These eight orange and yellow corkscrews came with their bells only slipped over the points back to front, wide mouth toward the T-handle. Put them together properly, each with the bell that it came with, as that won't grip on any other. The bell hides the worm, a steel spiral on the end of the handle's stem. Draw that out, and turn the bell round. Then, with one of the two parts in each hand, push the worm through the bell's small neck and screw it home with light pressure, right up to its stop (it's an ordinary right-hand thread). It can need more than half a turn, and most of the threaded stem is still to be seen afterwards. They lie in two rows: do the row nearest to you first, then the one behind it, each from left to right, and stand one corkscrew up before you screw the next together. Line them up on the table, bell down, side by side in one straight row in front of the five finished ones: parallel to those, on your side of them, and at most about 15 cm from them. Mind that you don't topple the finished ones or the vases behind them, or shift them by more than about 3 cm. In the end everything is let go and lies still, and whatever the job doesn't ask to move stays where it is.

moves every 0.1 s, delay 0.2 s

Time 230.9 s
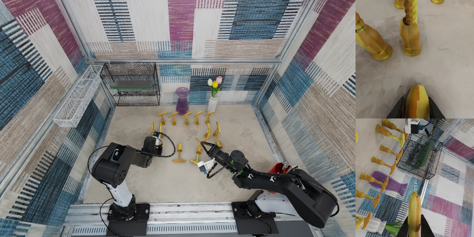C550 R529672350428502570470408473012 L467719372520569570596499474029

L495490477
L494496472
L495500476
L497501483500501500490
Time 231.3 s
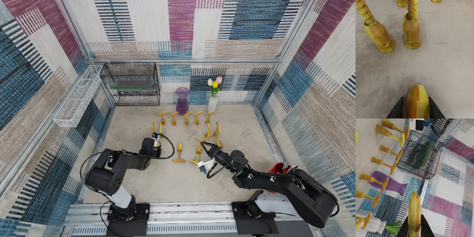C550 R529672350428502570471408473012 L465716367520569569596499474029

L498503491
L500503496500501500490
L502498501501501500527
L503497502502501500527
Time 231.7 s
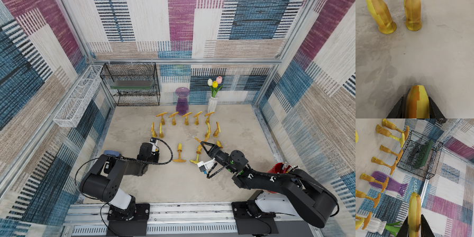C550 R529672350428502570471408473012 L463718360519571568596499474029

L503497502501501500523
L502497502
L502498502
L502498501
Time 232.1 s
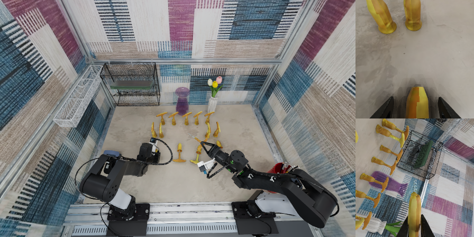C550 R529672350428502570471408473012 L463718361519571568596499474054

L497507483488501504500
L490517465474501508500
L491501465469501509500
L492485470469500509500
L497473485477500506500
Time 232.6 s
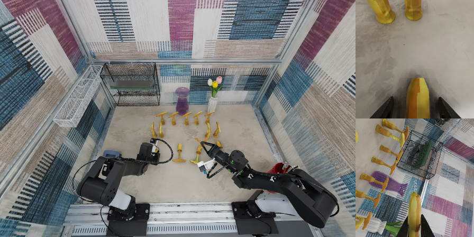C550 R529672350428502570471408473012 L462719356516580558596500473054

L499472494484500504500
L498488490487500503500
L497499487490500502500
L497505486492500502500
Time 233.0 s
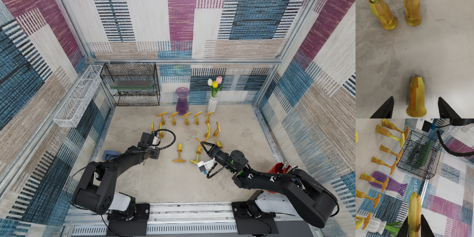C550 R529672350428502570471408473012 L463707359513587548596500473054

L498504490494500501500
L499502494496500501500
L499501496497500500500
L500499498
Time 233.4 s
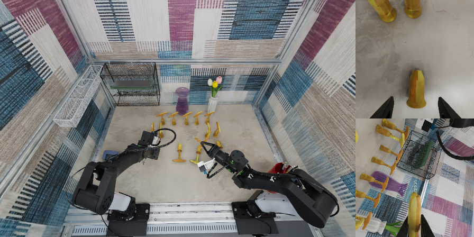C550 R529672350428502570471408473012 L462709356512590543596500473054

hold
L501498501
hold
hold
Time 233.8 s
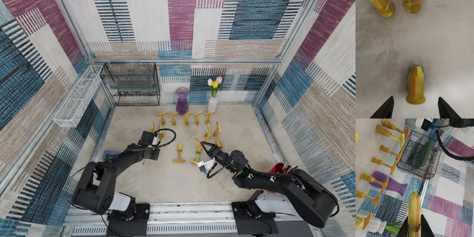C550 R529672350428502570471408473012 L462709355512590541596500473054

hold
L502513508501501500500
L504527516503502500500
L504530516503502500500
L503526512503502499500
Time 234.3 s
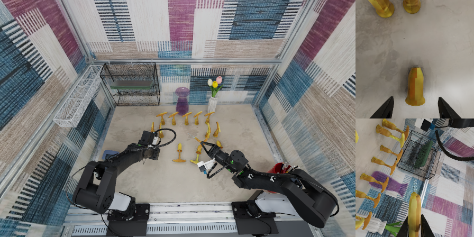C550 R529672350428502570471408473012 L463712357512591540596499473054

L501516507503501499500
L500514504502501500500
L498512500501501501460
L497511497500501501460
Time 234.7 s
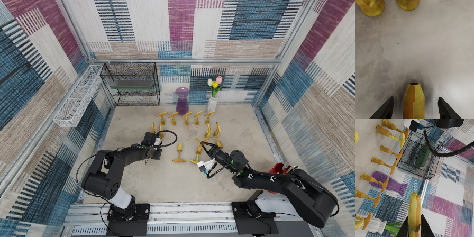C550 R529672350428502570471408473012 L464718360513590541596499472054

L497508496500501501465
L497507496499501501473
L497507496499500501473
L497508495499500501473
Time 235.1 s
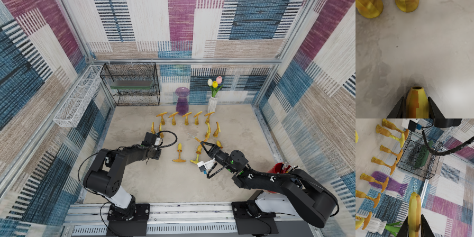C550 R529672350428502570471408473012 L464719360514590542596499471028

L497507495
L497507494
L496508493
L496508493
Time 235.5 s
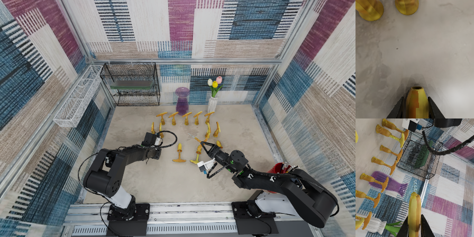C550 R529672350428502570471408473012 L464718361514589543596499471028

L493500480493500503490
L491492466489499504490
L499472468494509503490
L510452479502518501490
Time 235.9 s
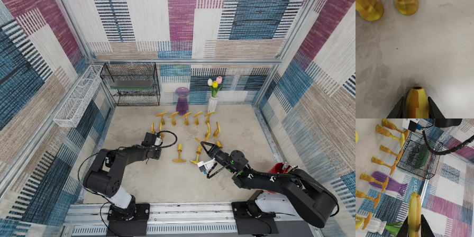C550 R529672350428502570471408473012 L464718358513591540596499471028

L522452494508531500490
L530458505510541501490
L537466511514551502490
L541466513518558503490
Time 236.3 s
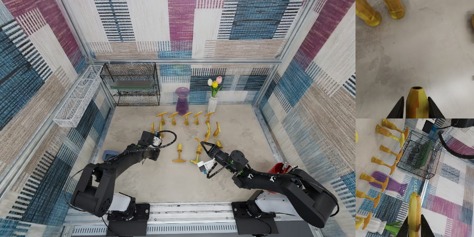C550 R529672350428502570471408473012 L467705356522588542587502451028

L545463517525563503490
L549459520531567503490
L551456522537567502490
L551453524542567501490
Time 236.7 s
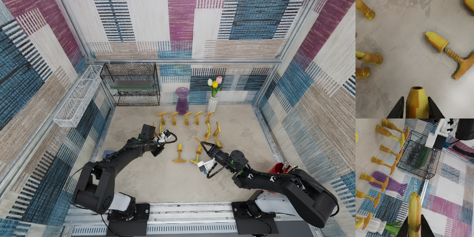C550 R529672350428502570471408473012 L479696360543581539547516413028

L548453524546563500490
L546453522547559499490
L541457519545551497490
L537461518542544497490
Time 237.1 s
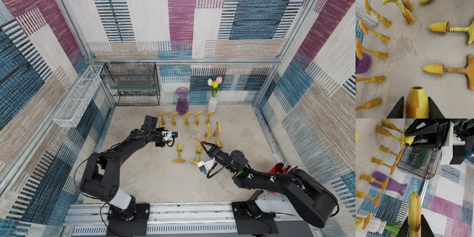C550 R529672350428502570471408473012 L493685368566567533491551414028

L534467512534534496490
L533471508528525496490
L529478498518517497490
L528484490511512497490
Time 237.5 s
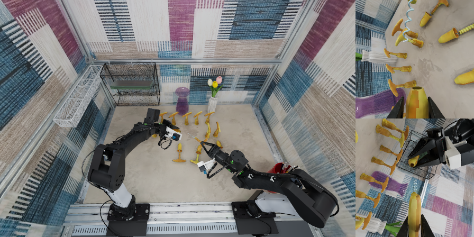C550 R529672350428502570471408473012 L501677374578555529467576444028

L522488489506508497490
L515490491504505497490
L508492494502503497490
L505493495501503498490
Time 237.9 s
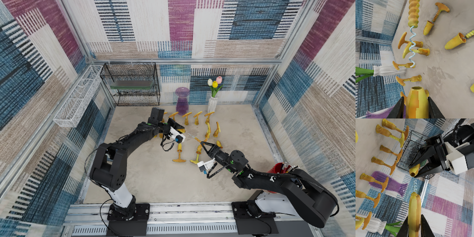C550 R529672350428502570471408473012 L507675372581552526463581454028

L505494495501502498490
L505494494501502498490
L504493494500502498490
L504494495
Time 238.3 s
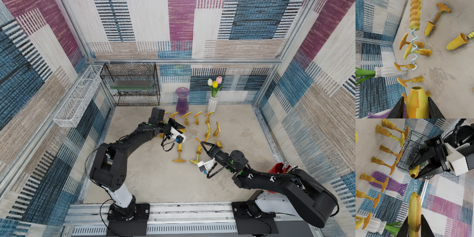C550 R529672350428502570471408473012 L508675372581552527463581454028

L502494496
L502494497
L501495498
L500497499
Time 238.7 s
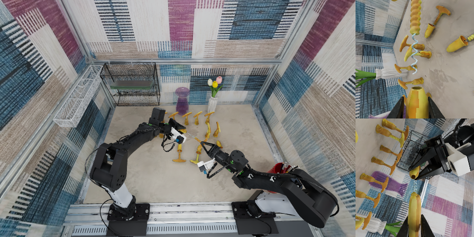C550 R529672350428502570471408473012 L509675371582551525464582455028

L500499499
hold
hold
L501501499
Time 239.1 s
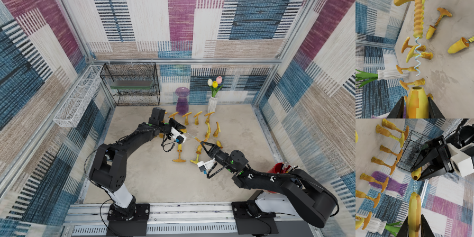C550 R529672350428502570471408473012 L509674371583550525464582455028

L502501497500501500490
L504501495
L506502494500502500490
L504502495
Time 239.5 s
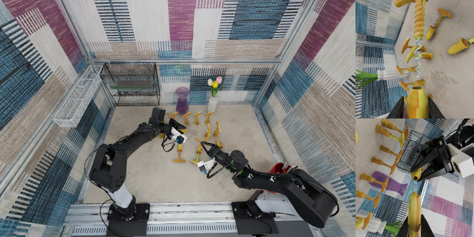C550 R529672350428502570471408473012 L509673370583550525464582455028

L502503498
L500503499
L500503500
L499503500
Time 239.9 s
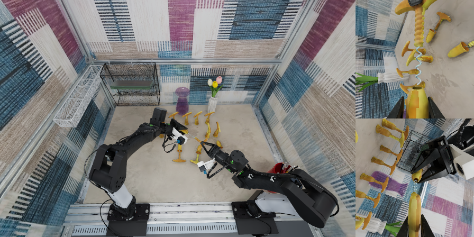C550 R529672350428502570471408473012 L511673369583550523463582456028

L499503500
L499503500
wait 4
L502500499501501500490
L505500497
L506500496501502500490
L508500494500503500490
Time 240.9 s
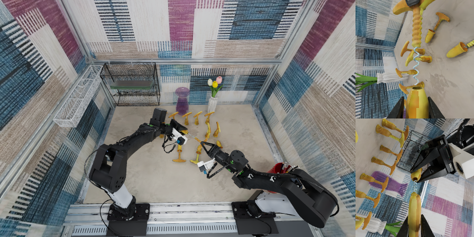C550 R529672350428502570471408473012 L511674369583550523463582456028

L508499494
L507499495501503500490
L508499494
L508499494501503500490
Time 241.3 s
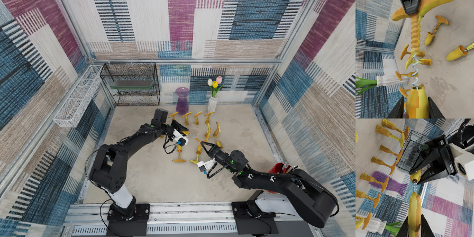C550 R529672350428502570471408473012 L513674367584550521462582457028

L508499494
L507499494500503500490
L508499494
L507500494500502501490
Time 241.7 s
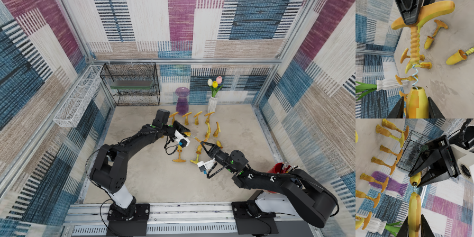C550 R529672350428502570471408473012 L515674365585550519462582457028

L508499494501503501490
L507499494
L506499495501502501490
L507500495501502501490
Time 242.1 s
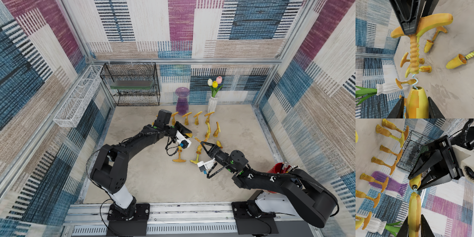C550 R529672350428502570471408473012 L517674363585550517461582458028

L507499494501502501490
L506499495501502501490
L506500495500502501490
L506500495500502501490
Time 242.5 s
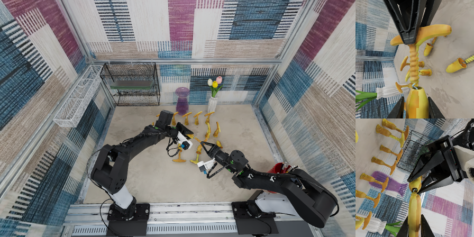C550 R529672350428502570471408473012 L519674361586550515460582459028

L506500494
L508499492500503501490
L510499490501504501490
L500500500500500500490
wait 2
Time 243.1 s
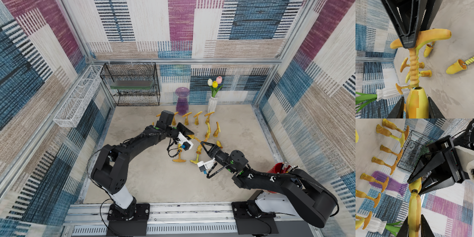C550 R529672350428503570471408473012 L519674361585550515459582460028

hold
R500499500497500504490 L504500496500502500490
R500499500493500507490 L507500492
R500499500483500517490 L509500491500503500490
R500499500474500526490 L511500489500504500490
R500499500467500532490 L510500489499504500490
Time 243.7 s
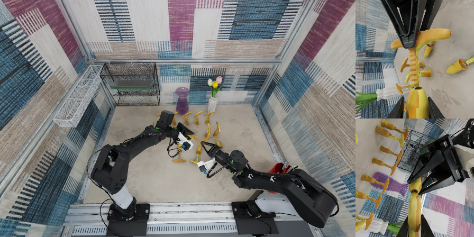C550 R529672350429502570476406478012 L519674361586550515460582460028

R500499500464500535490 L509500489499504500490
R500499499462500537490 L508500490499503500490
R499499499461500538490 L508501491499503500490
R500499499461500538490 L507501491499503500490
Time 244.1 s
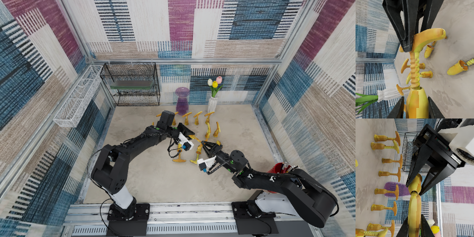C550 R529671350429502570506401509012 L520674361586549515459583461028

R500499500461500538490 L506501492
R500499500460500539490 L505501492499503500490
R500499500460500539490 L505501492498503500490
R500499500460500539490 L505501492498503500490
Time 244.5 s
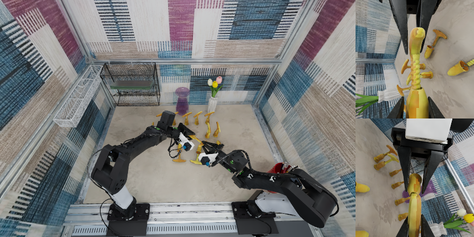C550 R529671350429502571540419542012 L521674361586549515459583461028

R500499500460500539490 L505501492498503500490
R500499500460500539490 L504501492498503500490
R499498500461500539490 L504500492498503500490
R499498499460500539490 L504500492498503500490
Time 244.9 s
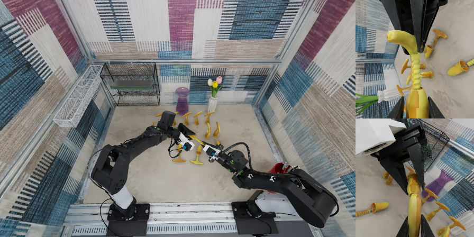C550 R530671351430502571564459565012 L521674361585550515459582461028

R499498500460500539490 L504500493499503500490
R500498500460500540490 L504500493499503499490
R500500500500500500490 L500500500500500500490
R500500500500500500490 L500500500500500500490
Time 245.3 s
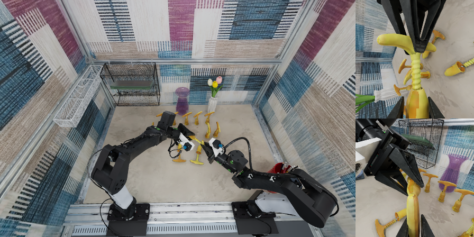C550 R529673350428504570570502572012 L520675360584552514458579456028

R501498501503501498490 L501498501
L501498501
L501498501
R501499501500501500508 L506490501498502491490
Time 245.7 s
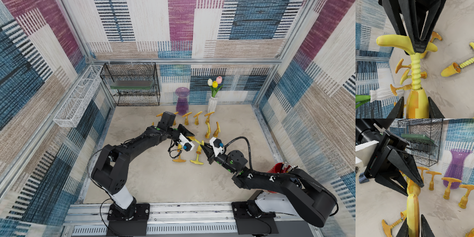C550 R529673350428504569569502572012 L520676359584553514458579455028

L512482501495503483490
L512485501487503473490
L511488501481504465490
L508504498478503468490
L504516497479503476490
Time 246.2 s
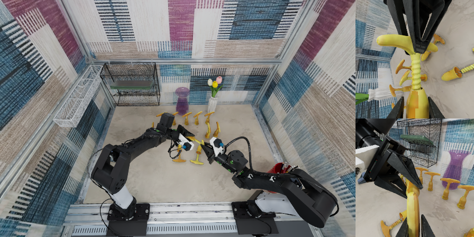C550 R530673350429503570570501571013 L520678359590542511470578445028

L502508499487502484490
R499497500 L501501500493502490490
R500495500501500502490 L500497502497501494490
R500496500 L499496503499501496490
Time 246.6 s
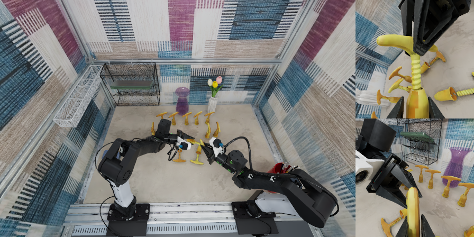C550 R530674350429505570570502571013 L522682358596527504483571432028

R500497500500500501489 L499497503500501497490
R500498500500500501489 L499498503500501497490
R500498500500500501489 L499498503
L499499503500500499517
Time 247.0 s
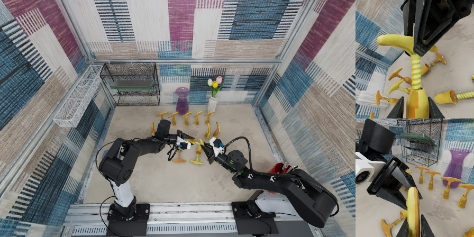C550 R529673350428504570570501572012 L522682358597525503484571431028

L499498503501500499517
L499499503501500500515
L498503506501497502500
L497505508500496503500
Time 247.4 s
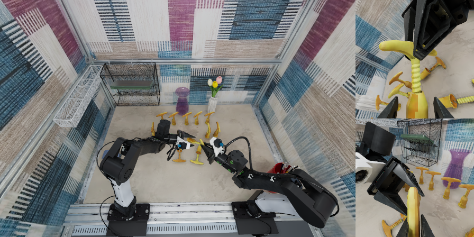C550 R530673350428504570570503572012 L522680356598521499484571432044

L497505508500496503500
R501513500495501496490 L479505506494493505500
R502526500490501493490 L461504503487492507500
R507538503477505488490 L461506501478488509500
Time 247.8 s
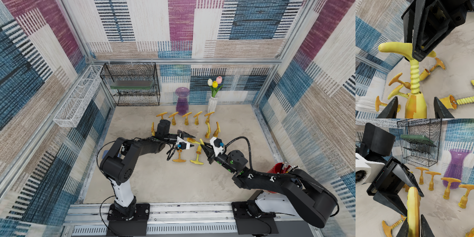C550 R530673350429504570570503571012 L522681356597523500484570430044

R512547504466509485490 L470508497471486511500
R518542509456515482490 L484517490461483513493
R523543510448520478490 L488524489453479516493
R526545511442526473490 L487524491448472519495
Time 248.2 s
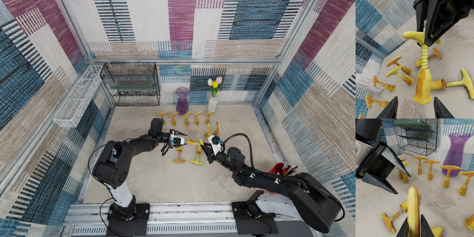C550 R530677353434523571575512565012 L511683359594533507489550414041

R532549510438530469490 L486520492447468521500
R534552511438532465490 L483519492446462524500
R537549510441533463490 L481521492446458527500
R533544517450529465490 L479522491448454530500
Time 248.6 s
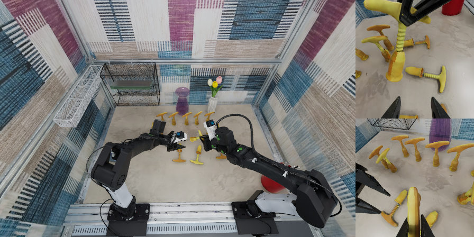C550 R530677365458564564590523537012 L509690357583555509509502400037

R530540522458524468490 L477523490450451532500
R524539532469517476490 L476526490455449533500
R518537540478511482490 L474531489458449535500
R517534533485507488490 L474529489465450535500
